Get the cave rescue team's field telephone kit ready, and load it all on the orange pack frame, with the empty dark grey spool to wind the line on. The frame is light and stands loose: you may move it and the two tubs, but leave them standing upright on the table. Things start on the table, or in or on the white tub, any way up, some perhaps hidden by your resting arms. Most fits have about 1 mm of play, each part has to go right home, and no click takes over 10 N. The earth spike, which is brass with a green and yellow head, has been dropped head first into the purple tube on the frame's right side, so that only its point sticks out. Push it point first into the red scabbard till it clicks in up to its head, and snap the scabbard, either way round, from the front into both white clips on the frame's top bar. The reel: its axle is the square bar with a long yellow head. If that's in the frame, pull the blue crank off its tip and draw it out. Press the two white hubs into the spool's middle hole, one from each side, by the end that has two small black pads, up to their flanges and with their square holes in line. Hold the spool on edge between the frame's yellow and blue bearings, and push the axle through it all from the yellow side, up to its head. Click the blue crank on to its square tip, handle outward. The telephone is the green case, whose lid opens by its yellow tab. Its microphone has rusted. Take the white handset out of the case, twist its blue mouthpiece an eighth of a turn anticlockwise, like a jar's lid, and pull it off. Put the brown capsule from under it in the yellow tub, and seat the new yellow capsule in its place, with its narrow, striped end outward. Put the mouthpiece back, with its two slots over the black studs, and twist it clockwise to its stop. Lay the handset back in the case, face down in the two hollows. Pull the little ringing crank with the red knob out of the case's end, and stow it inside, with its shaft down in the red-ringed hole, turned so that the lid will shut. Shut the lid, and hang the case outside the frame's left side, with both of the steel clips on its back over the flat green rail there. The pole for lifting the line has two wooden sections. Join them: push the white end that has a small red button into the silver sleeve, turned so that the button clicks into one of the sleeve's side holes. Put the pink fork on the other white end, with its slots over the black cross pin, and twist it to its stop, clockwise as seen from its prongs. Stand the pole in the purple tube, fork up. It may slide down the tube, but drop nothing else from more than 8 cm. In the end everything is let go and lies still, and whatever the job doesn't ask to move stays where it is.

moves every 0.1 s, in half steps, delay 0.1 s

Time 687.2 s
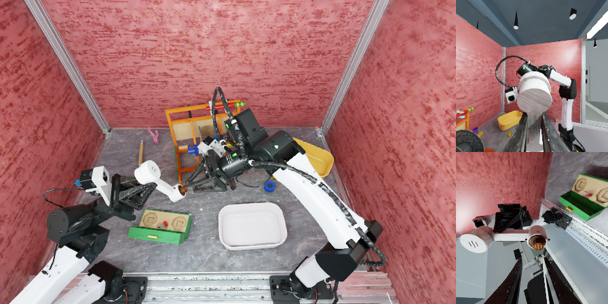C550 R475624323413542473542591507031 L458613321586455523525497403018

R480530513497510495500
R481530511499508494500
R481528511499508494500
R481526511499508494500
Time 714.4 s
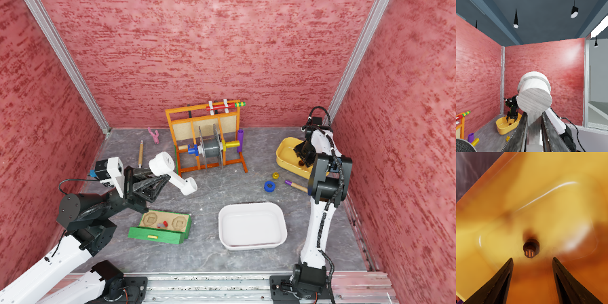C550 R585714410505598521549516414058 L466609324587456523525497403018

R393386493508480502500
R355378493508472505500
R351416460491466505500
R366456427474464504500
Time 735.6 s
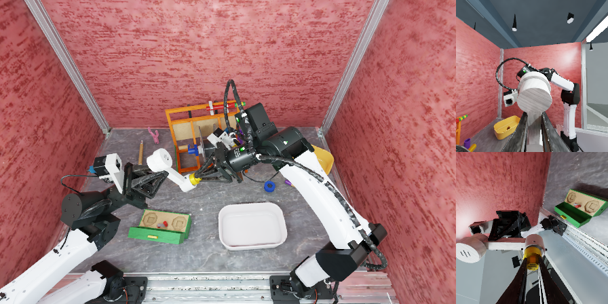C550 R480623329412544483543590507016 L464609326586453520521497402018

L500494496
L501496497
L499496498
hold
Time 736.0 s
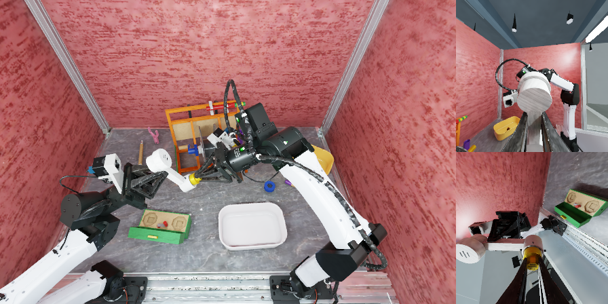C550 R480623329412544483543590507016 L464608326586452520521498402018

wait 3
L503496501
L508496502
L512496504
L515492505501500502490
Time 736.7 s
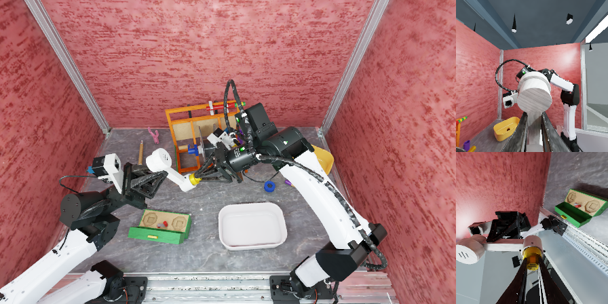C550 R480623329412544482543590507016 L465608325585452520521498402018

L515490502
L517490504
L512496504
L508498505
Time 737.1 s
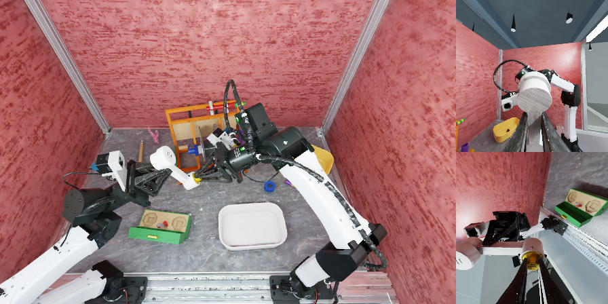C550 R480623329412543482543590507016 L467607326586453519521499402018

L506500501
L506500501
L506498501
L506500501
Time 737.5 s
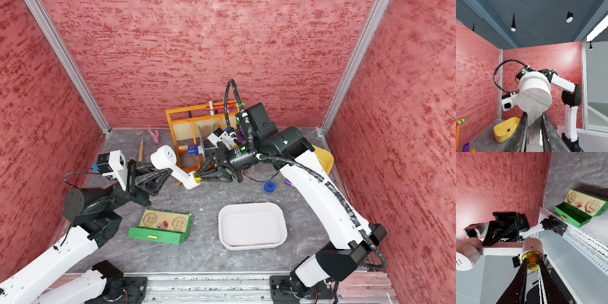C550 R480623330412543483543590507016 L467607326586453519521499402018

L506498501
L506498501
L506498501
L504498500
L504498500
L504498500
L504498500
L504498500
L504498500
L506498501
R499500498500500500540 L503500501
R499500498500500500540 L500500500
R500500500500500500530
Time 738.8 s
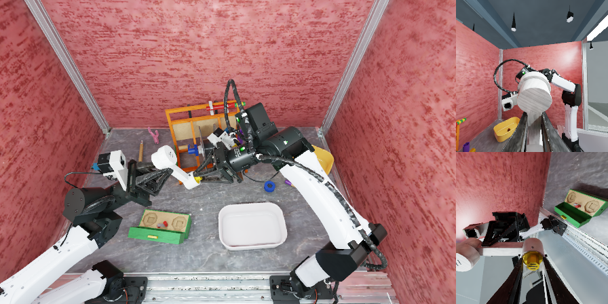C550 R480623329412544483543590507041 L467607326586453520522499402018

R502500503500502500505
R503500505
R503500505
R514490508
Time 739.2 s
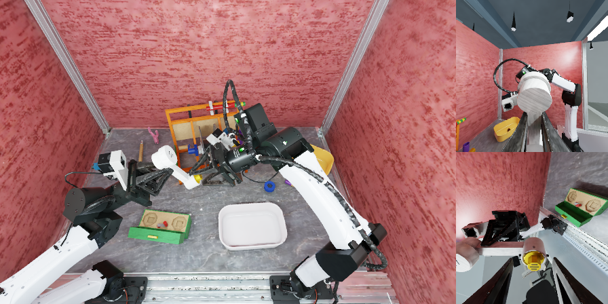C550 R479623329412544482543590507058 L467607326586453520522499402018

R525480510
R538468512
R548464510
R550480516498500497509
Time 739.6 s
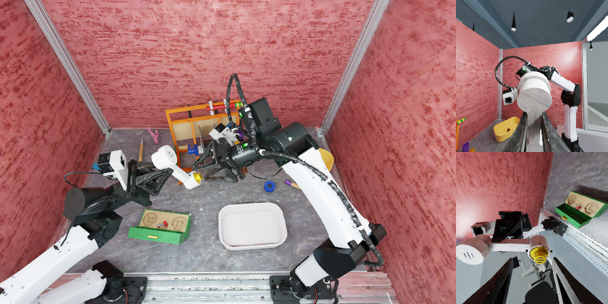C550 R482619331411543485542590509058 L467607326586453520521499402018

R548496520499498494509
R538536540504502488505
R529564559510504482500
R531596582519506477500
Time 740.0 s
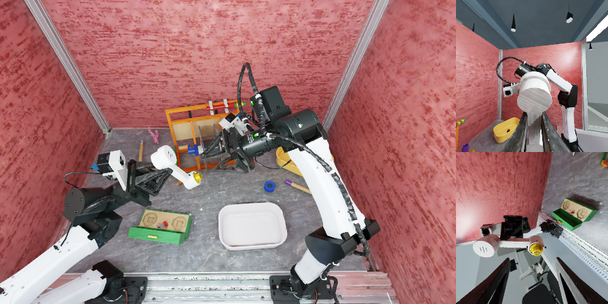C550 R487617336412546489545589512066 L467606326586452519521499402018

R536618605526510470500
R546634617532510464500
R552634623538508463500
R560632618540506462500
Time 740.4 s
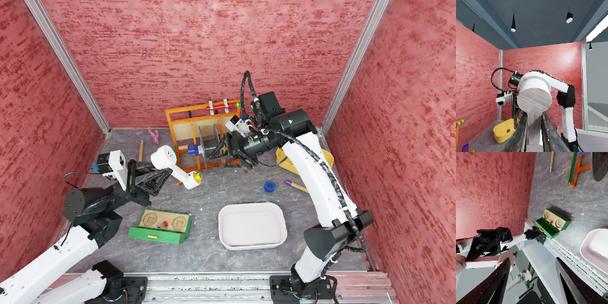C550 R492633349419559497557580519066 L467606326586452519521499402018

R569632613539504460500
R580634604537500456500
R587636599534498456500
R597638589530496453500
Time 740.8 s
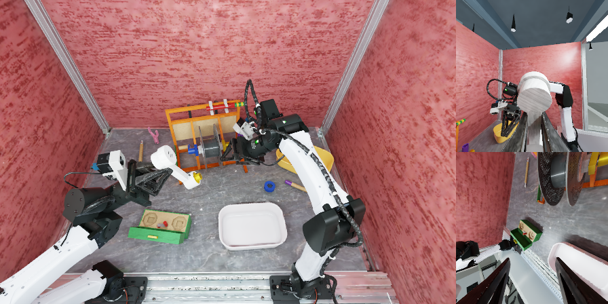C550 R501653364432572509571564529066 L467606326586452519521499402018

R603640580529496452500
R609638567526492451500
R614636559523490449500
R621634548520488448500
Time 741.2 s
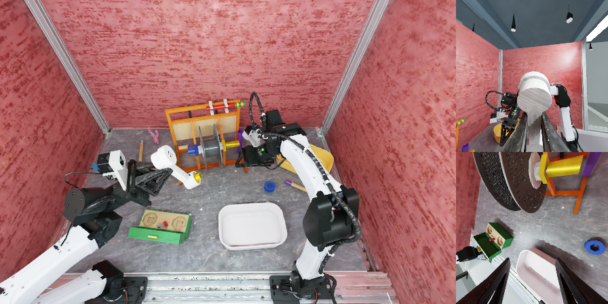C550 R515673374449584517583542537066 L467606326586452519521499402018

R626636538516486446500
R630632521512486446500
R629624512507484446500
R613604504504486453500
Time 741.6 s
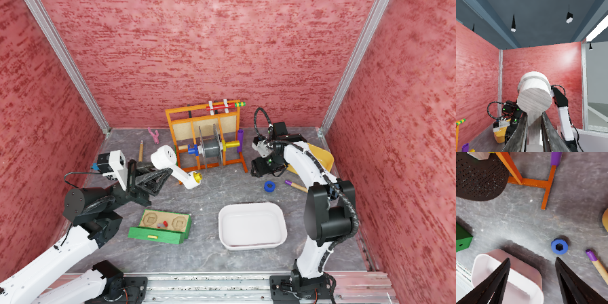C550 R532693379469593521587519545066 L467606326586452519521499402018

R598586499501486460500
R568556496499490472500
R545536493498494482500
R530524491496498490500
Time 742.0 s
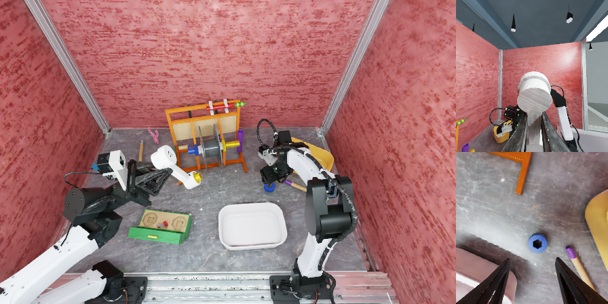C550 R543703380484596522586503551066 L467606326586452519521499402018

R524522485494500494500
R522522482492502495500
R523522481491504496500
R523520481491504496500
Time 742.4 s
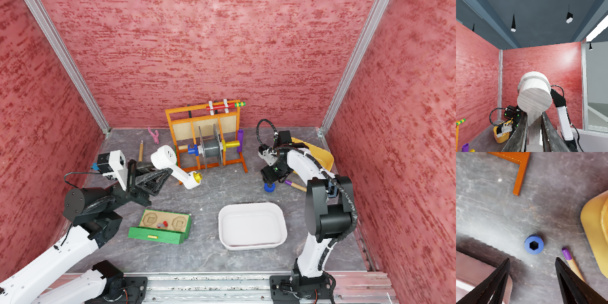C550 R543703381485596524585500552066 L467606326586452519521499402018

R521520480491504496500
R521520480491504496500
R521520480491504496500
R521520480491504496500
R521520480491504496500
R518516484492502498500
R513510487493502497500
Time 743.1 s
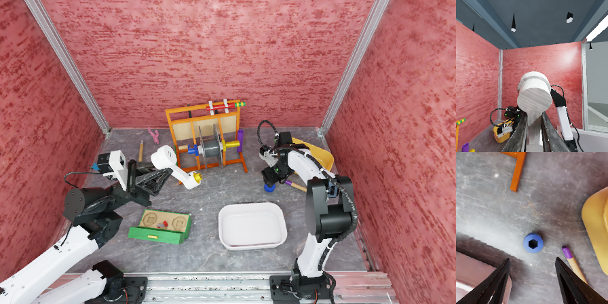C550 R545704380486596523586500551066 L467607326586453519521499402018

R505508490
R503508489
R501508490
R501506490
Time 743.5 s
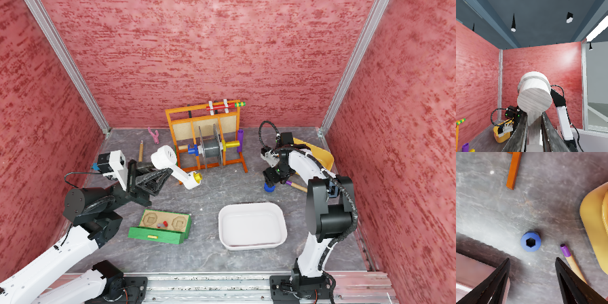C550 R546705380487597523586499551066 L467607326586453519521499402018

R501506490
R500506488
R500506488
R501506490
R500506488
R500506488
R496532493
R493552497
R491566501
R491560508
R491544512
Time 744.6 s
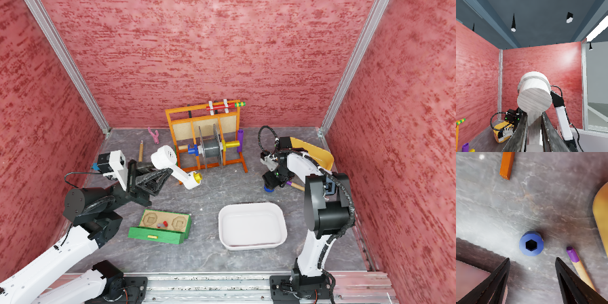C550 R546712379488597519586501551066 L467607326586453519521499402018

R489530513
R488524512
R488524507
R489524505
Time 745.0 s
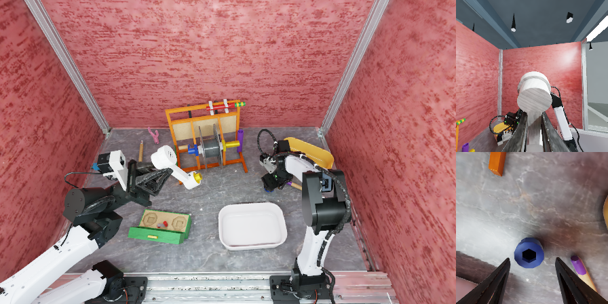C550 R546717380488597520586500551066 L467607326586453519521499402018

R488524500
R490524499
R490522499
R490518499
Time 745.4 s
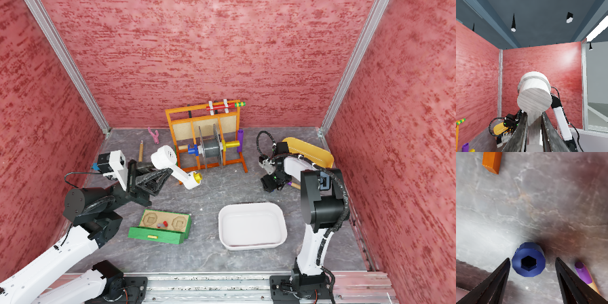C550 R546720381488597521586500551066 L467607326586453519521499402018

R490512499
R492508498
R492506498
R492506495
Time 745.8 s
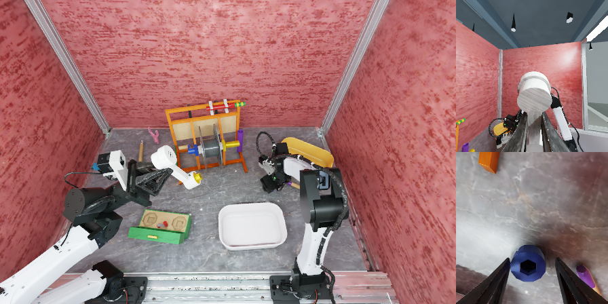C550 R546721381488597521586500551066 L467607326586453519521499402018

R492508495
R492508495
R492506495
R492508495
R492508495
R492508495
R492508495
R492508495
R492506495
R495504496
hold
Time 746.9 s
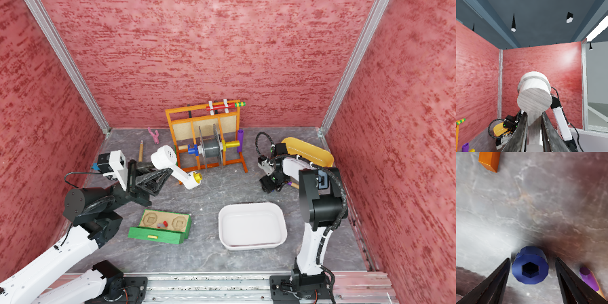C550 R545722381488597521586500551066 L467607326586453519521499402018

hold
R498502497
R494504494499500503500
R494504494
R494500499
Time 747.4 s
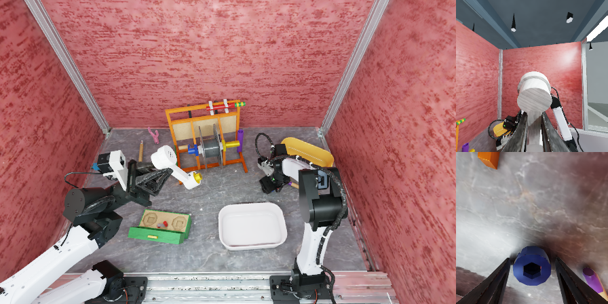C550 R545722380488597520586500550066 L467607326586453519521499402018

R498498501
R499496503
R499496503
R499496503
R499496503
R499496503
R499496503
R497496502
R497496502
R497496502
R497496502
R497496502
R497496502
R497496502
R497496502
hold
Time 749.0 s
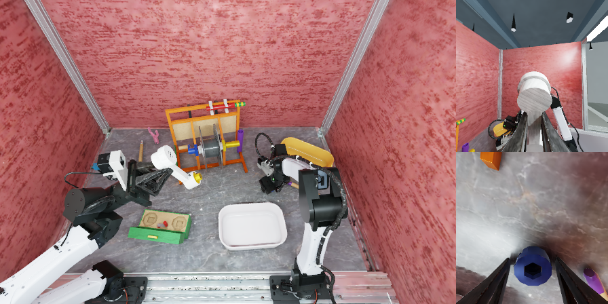C550 R544722380487597520586501551066 L467607326586453519521499402018

hold
R504498502
R504498502
hold
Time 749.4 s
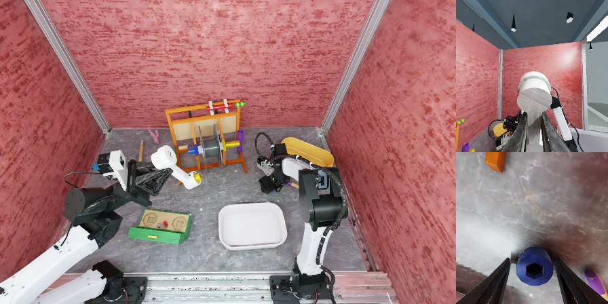C550 R544722380486597520586502551066 L467607326586453519521499402018

hold
R504500502502500496466
R504500502502500496466
R504500502502500496482
R504500502502500496488
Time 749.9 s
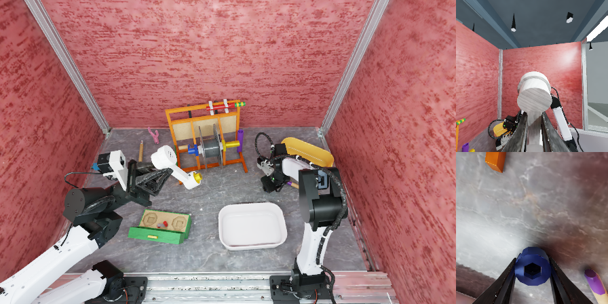C550 R544722380486597520586502551046 L467607326586453519521499402018

R504500502502500496488
R504500502501500497488
hold
hold
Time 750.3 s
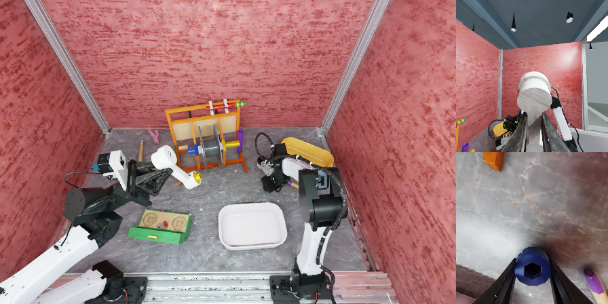C550 R544722381487597520586501551046 L467607326586453519521499402018

R501480502
R501460502
R501444502
R500432500
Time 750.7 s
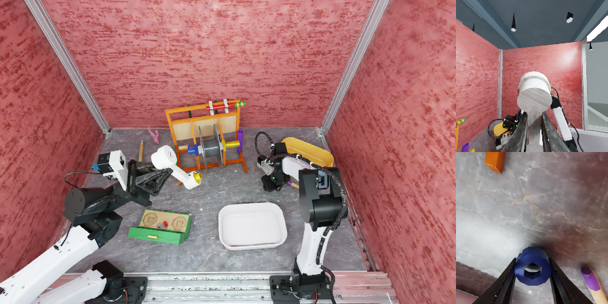C550 R544720381487597519586501551046 L467607326586453519521499402018

R500426496
R501420494
R500438493
R502458492
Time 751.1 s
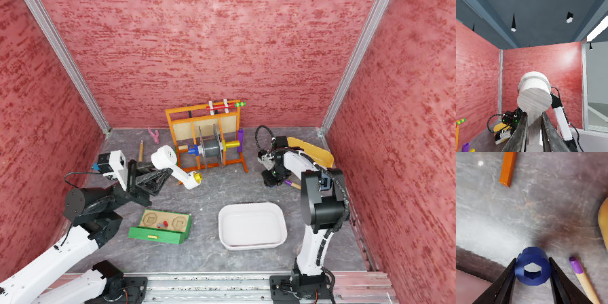C550 R544712382487597519586501551046 L467607326586453519521499402018

R503474489
R502480492
R501478497
R502478499
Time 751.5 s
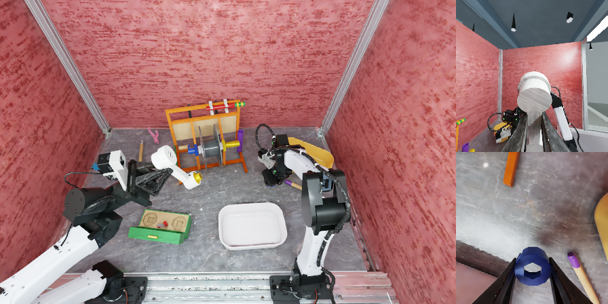C550 R544711381487597518586502551046 L467607326586453519521499402018

R502478499
R500478500
R500478500
R502478499
R502478499
R500478500
R500478500
R473450502510500513490
R445422506515500521490
R413384504520498537490
R387358503522496547490
R379346490520494556490
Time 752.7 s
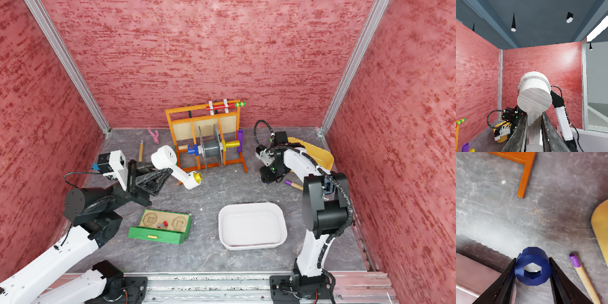C550 R538703382480595523585506552046 L467607326586453519521499402018

R379348478514494557490
R383352459508492559490
R387350450505488558490
R393346437503486559490
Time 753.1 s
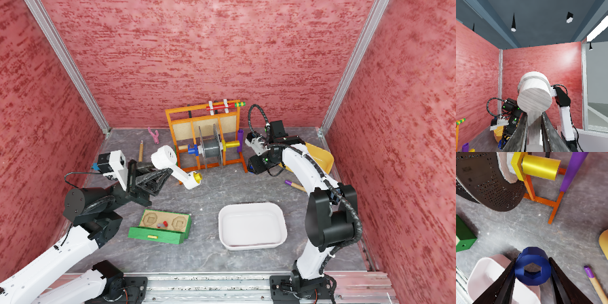C550 R521683381457585530580520557046 L467607326586453519521499402018

R399342431502484557490
R405340418502480557490
R411340409499478557490
R421342398498476555490
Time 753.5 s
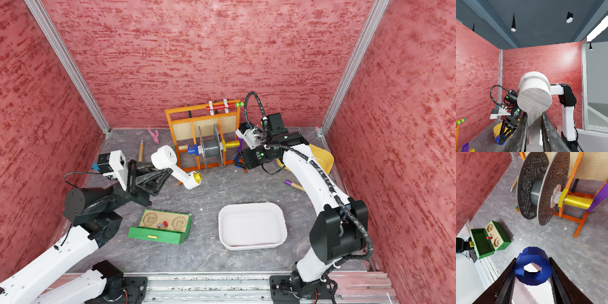C550 R507663372436571528568537563046 L467607326586453519521499402018

R429344391497474553490
R440346382494470551490
R447348375493468549490
R457352369492466547490
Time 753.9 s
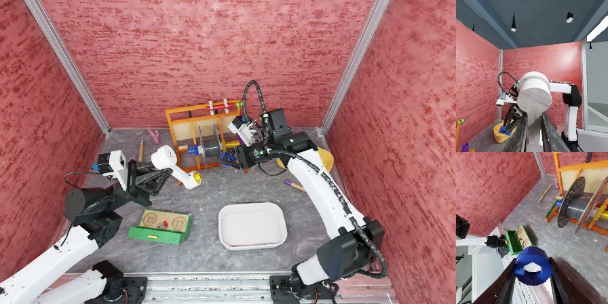C550 R496643359419555519551550570046 L467607326586453519521499402018

R466358361492464545490
R476376369491466539490
R482392379492468533490
R479430408492476526490
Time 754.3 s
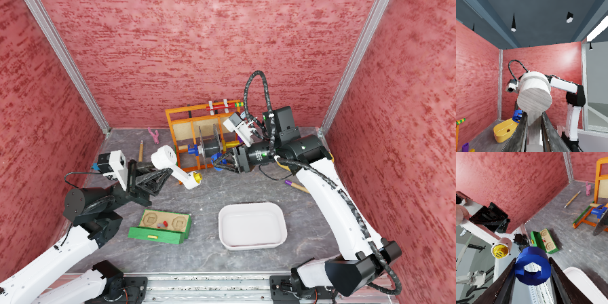C550 R491625342408539505530559575046 L467607326586453519521499402018

R472460431494482518490
R478478457497488514490
R486486478499492510490
R496488490500496507490
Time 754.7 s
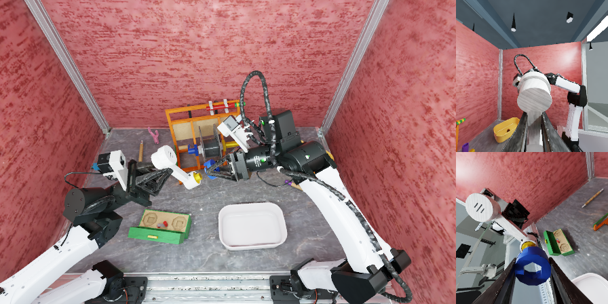C550 R487620333406533497520563575046 L467607326586453519521499402018

R498486489502496508490
R498486489502496508490
R498486489502496508490
R498486489502496508490
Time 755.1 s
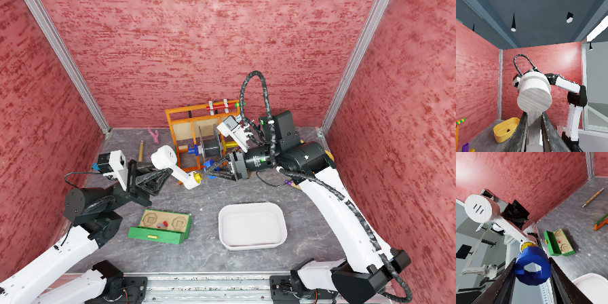C550 R487620333406533497520564574046 L467607326586453519521499402018

R498488489502496508490
R498488489502494508490
R499488487501494506490
R499488487501494506490
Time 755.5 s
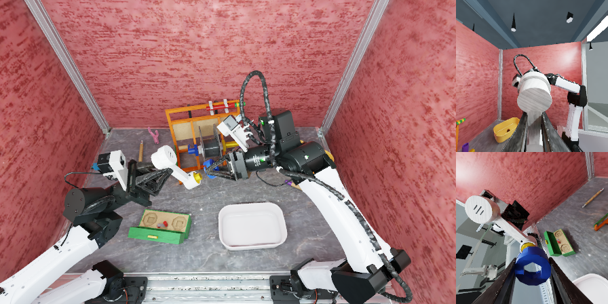C550 R487619333406533497520564574046 L467607326586453519521499402018

R499488487501494506490
R499488487501494506490
R499494494502498503490 L508498505
R500500500500500500490 L515496509501500497490
L519492512500502496490
L516484507505500492490
L509474504508500490490
L503464498512500488490
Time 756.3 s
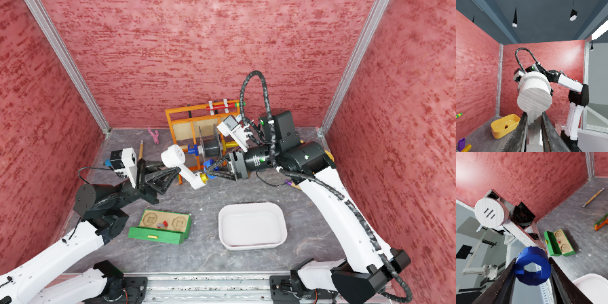C550 R487619333406533497520564574046 L471611330587455521520493402018

L500456493513500487490
L502454492513500487490
L500456488513500487490
L495458489512500488490
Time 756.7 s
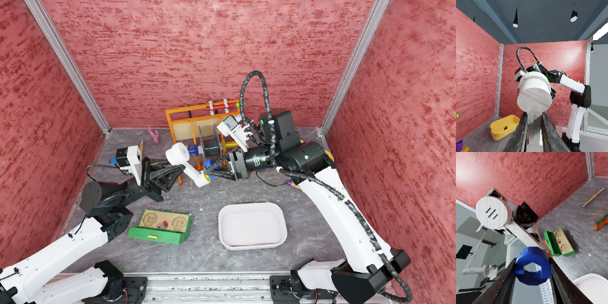C550 R487619333406533497520564574046 L473610331586454521520493402018

L492462486513500490490
L492462486513500490490
L492462486511500491490
L493464488511500491490
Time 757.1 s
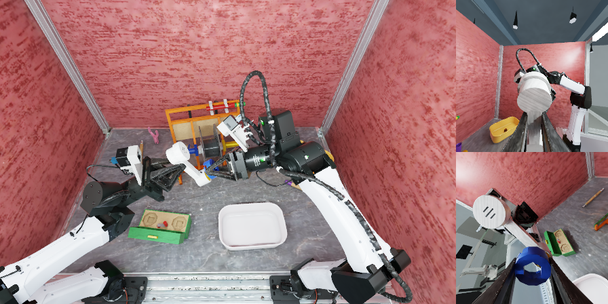C550 R487619333406533497520564574046 L474610331586453520520494402018

L493466488509500492490
L493466488509500492490
L493466488509500492490
L493466488509500492490
L493466485510500494490
L494470487510500494490
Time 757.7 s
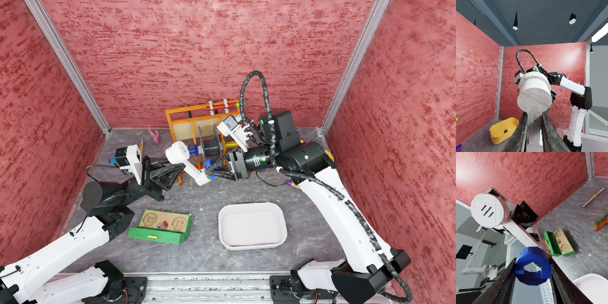C550 R487619333406533497520564574046 L473608331585452520520494402018

L495480491507500496490
L495482491507500496490
L495482491507500496490
L495482491507500496490
L495482491507500496490
L495482491507500496490
L495482491507500496490
L495482491507500496490
L495482491507500496490
L495484491507500496490
L496486493505500497490
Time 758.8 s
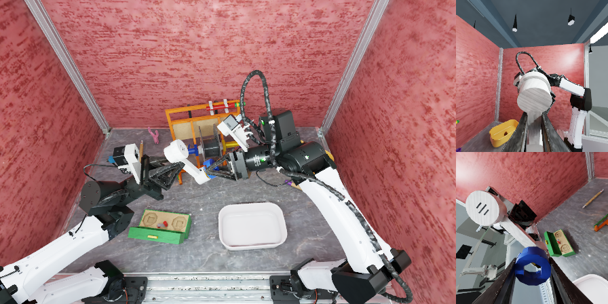C550 R487619333405532497520564574046 L473607331585451520520495402018

R500506500 L496488493505500497490
R500506500 L496488493505500497490
R500506500 L496488493
R500506500 L496488493505500497490
R500506500 L496490493
R500506500 L496490493
R500506500 L497492495
R500506500 L497492495
R500506500 L497494495
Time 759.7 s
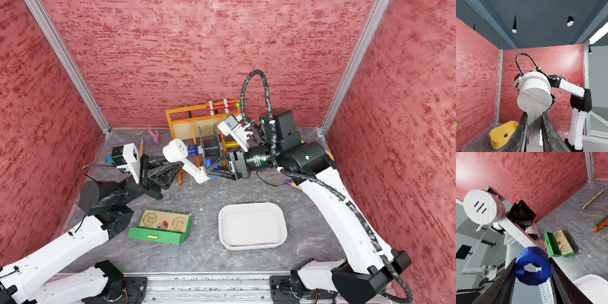C550 R487619333405532497520564574046 L473605330584449518520498402018

L506518506495500503490
L508526509491500505490
L508528509491500505490
L506528510491500505490
L506526510491500505490
L510536513488500507490
L512544516486500511490
L513548518484500512490
L513550518484500512490
L513550518484500512490
L513548518486500511490
L510538513488500507490
L506526510491500505490
L506526510491500505490
L506526510491500505490
L506526510491500505490
L506526510491500505490
L506526510491500505490
L506526510491500505490
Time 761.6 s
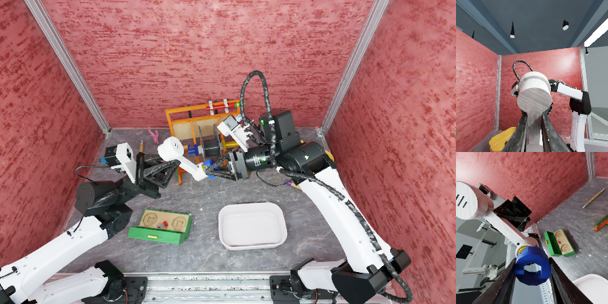C550 R487619333405532497520564574046 L472602329583446516520501402018

L506524510491500505490
R500496500 L505520509493500504490
R499492498 L504516507493500504490
R499492498 L504516507495500503490
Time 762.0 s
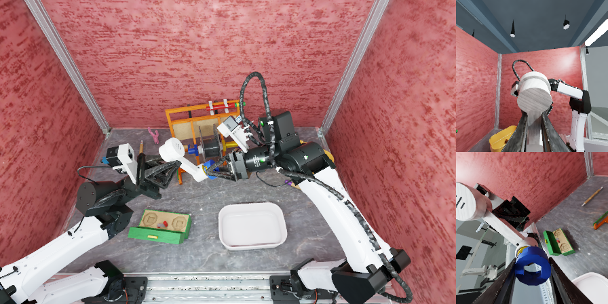C550 R487620333406534497521565573046 L472603329583447517520500402018

R499492498 L504516507495500503490
R499492498 L504516507495500503490
R499490498 L504514507493500504490
R499490498 L505514509493500504490
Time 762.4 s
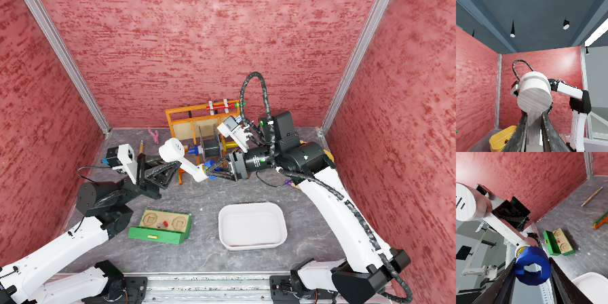C550 R487621333406534498521565573046 L472604329583447517520500402018

R499490498 L504514507495500503490
R499490498 L504514507495500503490
R499490498 L504514507495500503490
R499490498 L504512507495500503490
R499490498 L504510507495500503490
R499490498 L504510507495500503490
R499490498 L504510507495500503490
R499490498 L504510507495500503490
R499490498 L504510507495500503490
R499490498 L504510507495500503490
R499490498 L503508505
R499490498 L503508505
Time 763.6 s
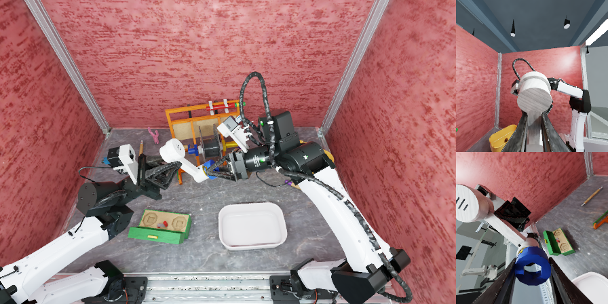C550 R487621333406534498521565573046 L472604329584448517520499402018

R498492497 L502504503
R500494496
R500494496
R500494496
